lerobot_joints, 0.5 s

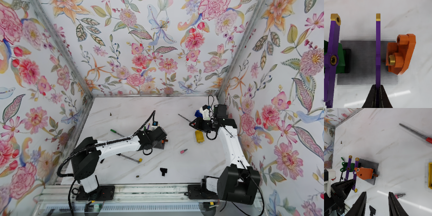R joints -9 75 64 -51 -37 7, 313 -250 212, 46 54 -70, 5 -81 -59, 34. L joints -58 104 73 -34 -21 -44, 275 -21 101, 52 -13 -84, -18 -98 4, 6. Camera -120 -61 901, 64 0 -77, -1 -100 0
{"right_j1.pos": -9.2, "right_j2.pos": 75.1, "right_j3.pos": 63.5, "right_j4.pos": -50.8, "right_j5.pos": -37.1, "right_j6.pos": 7.1, "right_grip.pos": 37, "left_j1.pos": -58.0, "left_j2.pos": 104.4, "left_j3.pos": 73.4, "left_j4.pos": -34.3, "left_j5.pos": -21.3, "left_j6.pos": -43.8, "left_grip.pos": 6}

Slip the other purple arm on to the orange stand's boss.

{"right_j1.pos": -12.1, "right_j2.pos": 71.6, "right_j3.pos": 58.1, "right_j4.pos": -49.0, "right_j5.pos": -32.5, "right_j6.pos": 4.4, "right_grip.pos": 37, "left_j1.pos": -58.2, "left_j2.pos": 104.9, "left_j3.pos": 74.1, "left_j4.pos": -35.9, "left_j5.pos": -23.2, "left_j6.pos": -43.1, "left_grip.pos": 0}
